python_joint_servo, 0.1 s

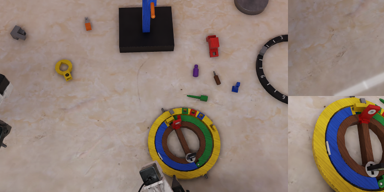R joints 95 96 47 -44 49 68, 108 -57 67, 76 1 -65, 30 -90 33, 31. L joints 4 54 51 -65 12 27, 201 286 172, 38 -18 -91, -41 -91 1, 11. Camera -6 -1 845, 39 0 -92, 0 -100 0
right.servo_j([1.652, 1.672, 0.815, -0.767, 0.852, 1.193])
right.gripper.move(0.031)
left.servo_j([0.071, 0.935, 0.891, -1.142, 0.212, 0.466])
left.gripper.move(0.011)

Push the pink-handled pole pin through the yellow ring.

right.servo_j([1.594, 1.638, 0.826, -0.752, 0.764, 1.081])
right.gripper.move(0.065)
left.servo_j([0.071, 0.935, 0.891, -1.141, 0.212, 0.466])
left.gripper.move(0.000)
